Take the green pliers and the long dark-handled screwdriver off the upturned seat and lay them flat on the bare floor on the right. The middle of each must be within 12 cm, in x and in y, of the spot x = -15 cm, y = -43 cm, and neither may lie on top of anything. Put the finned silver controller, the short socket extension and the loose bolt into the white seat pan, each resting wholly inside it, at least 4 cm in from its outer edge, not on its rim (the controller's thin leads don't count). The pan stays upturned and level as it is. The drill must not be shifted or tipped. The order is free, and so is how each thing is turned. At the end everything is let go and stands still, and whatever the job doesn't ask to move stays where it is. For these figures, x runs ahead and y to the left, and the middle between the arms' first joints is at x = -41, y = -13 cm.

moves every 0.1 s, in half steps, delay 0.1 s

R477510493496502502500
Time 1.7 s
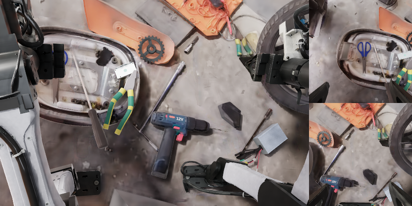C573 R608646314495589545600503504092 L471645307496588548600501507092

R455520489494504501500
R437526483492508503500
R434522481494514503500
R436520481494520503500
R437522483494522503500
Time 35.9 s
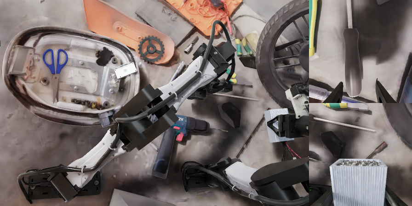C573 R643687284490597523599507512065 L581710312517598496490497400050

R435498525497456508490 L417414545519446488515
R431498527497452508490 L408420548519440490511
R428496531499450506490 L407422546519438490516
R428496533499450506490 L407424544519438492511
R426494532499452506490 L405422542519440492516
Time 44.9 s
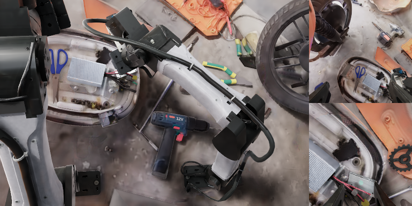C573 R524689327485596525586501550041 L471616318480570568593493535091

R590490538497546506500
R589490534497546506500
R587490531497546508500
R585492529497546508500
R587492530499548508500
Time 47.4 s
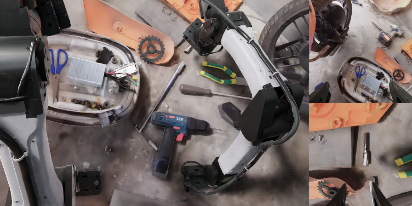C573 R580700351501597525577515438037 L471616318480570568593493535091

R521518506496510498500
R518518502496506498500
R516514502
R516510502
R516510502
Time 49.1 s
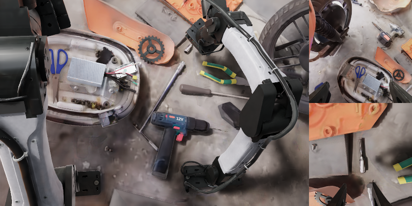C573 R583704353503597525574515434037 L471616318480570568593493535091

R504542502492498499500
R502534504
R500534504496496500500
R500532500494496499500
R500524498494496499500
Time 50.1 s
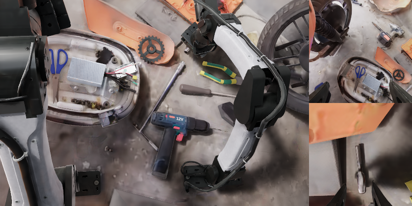C573 R583716354504598519574510433037 L471616318480570568593493535091

R500512502
R500506500
hold
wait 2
R498502500498496500491
R498506500498498502491
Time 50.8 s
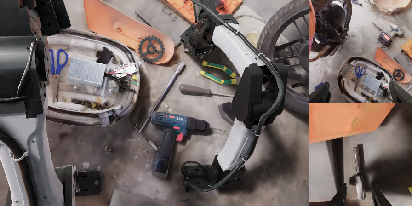C573 R584718354504598518574509433035 L471616318480570568593493535091

R498504500500498502468
R498500502500498502472
R498500500500500502487
R498500498500500502487
R496500498500500502487
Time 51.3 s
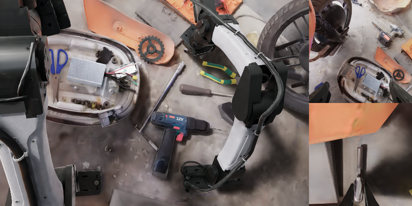C573 R584719355504598518575509434015 L471616318480570568593493535091

R496484498502500502490
R496470500506500503490
R496448500510500503490
R496428500514500503490
R496406504518500504490
R495394506522500504490
R495416506518500504490
R496440504512500503490
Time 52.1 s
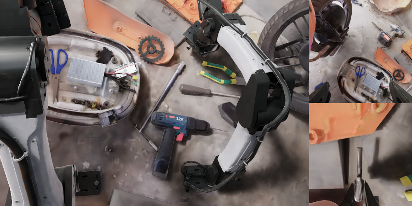C573 R584710355503597523574513435014 L471616318480570568593493535091

R496462502508500503490
R496468504508500503490
R496466504508500503490
R496466504508500501490
R498470504508500501490
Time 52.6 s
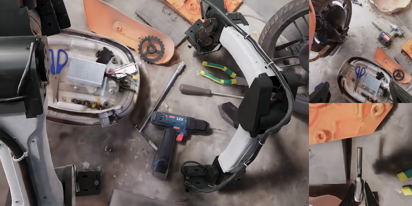C573 R584707354503597525574514435014 L471616318480570568593493535091

R498476504
R498488502
hold
hold
hold
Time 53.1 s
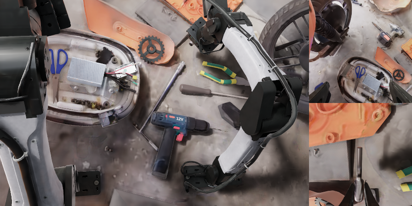C573 R584704355502596527574517435014 L471616318480570568593493535091

hold
R479492486498486498490
R461482472496470498490
R442474460496456496490
R428470454498448496490
R427476450496444496490
R432484444494442495490
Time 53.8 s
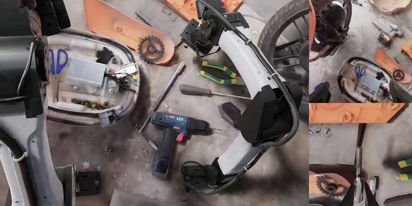C573 R575698349499596527586514451014 L471616318480570568593493535091

R434490443493442493490
R432490442493442493490
R432490444495442493490
R431488448495442493490
R431486448497444494490
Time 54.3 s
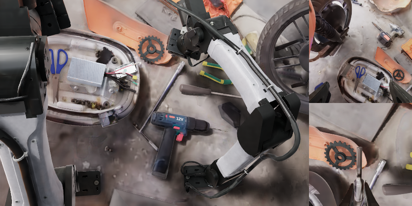C573 R562694339495597523598509483014 L471616318480570568593493535091

R429484452497444494490
R426478458500444496490
R425472464502442498490
R425472466504442498490
R423472464504442498490
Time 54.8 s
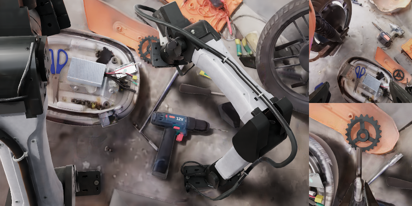C573 R549692329493598517598504518014 L471616318480570568593493535091

R426476462502444496490
R426478462502444496490
R425484464502444496490
R426494462503444494490
R426502462501444492490
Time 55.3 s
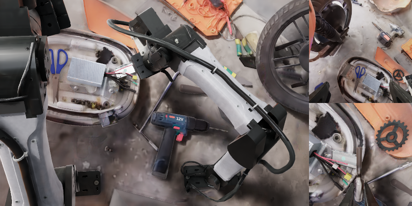C573 R535685320489598517586500551014 L471616318480570568593493535091

R426510460501444492490
R426514462501444492490
R426516462501444492490
R424518462501442490490
R424522462503442490490
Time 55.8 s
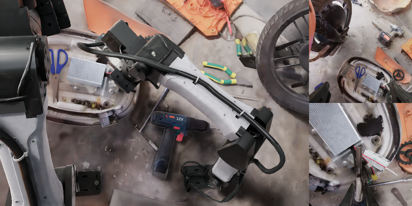C573 R521683311487598515564497577014 L471616318480570568593493535091

R422528461503444490490
R422532461505444490490
R423542466505446488490
R429548470505450488490
R450544483505464490490
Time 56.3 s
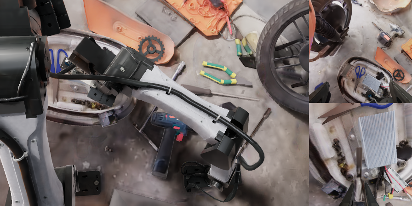C573 R506686302486598513533492594014 L471616318480570568593493535091

R464550494503476492490
R472552503502484496490
R474558503502486496490
R480562496501488494490
R491560491497490490490
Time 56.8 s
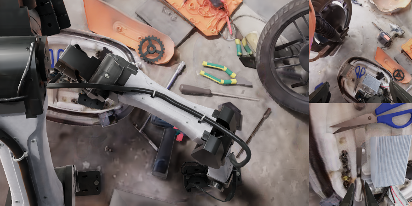C573 R500690302483597515521489597014 L471616318480570568593493535091

R497562492495492487490
R499560494497494490490
R498560496497496492490
R501560494497496490490
R501560494497496490490
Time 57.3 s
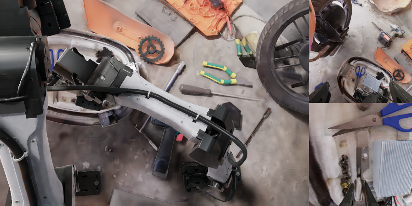C573 R499694302483597515519488597014 L471616318480570568593493535091

R501560494497496490490
R503556492495496489490
R503552492495496489490
R501546492495496491490
R501546492495496491490
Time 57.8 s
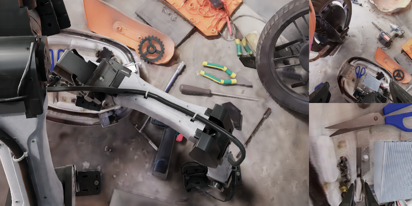C573 R498696302483597515519488597014 L471616318480570568593493535091

R503546492495496491490
R501546492495496491490
R503538492495496491490
R501522494498498496490
R498506496
R498504496
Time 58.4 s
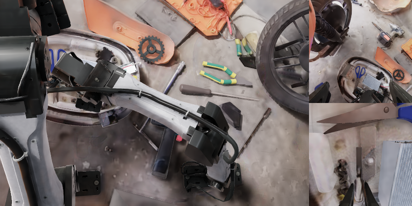C573 R499701301487598513517489598014 L471616318480570568593493535091

R498504498
R500504498
hold
hold
hold
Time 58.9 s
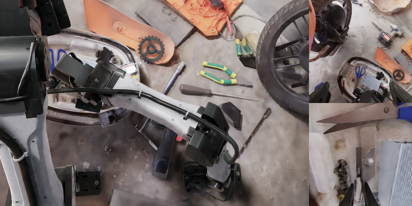C573 R499701301487598514517488598014 L471616318480570568593493535091

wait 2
R500502498498500500514
R500502498498500500514
R500502498498500500512
R497504490
R497504490
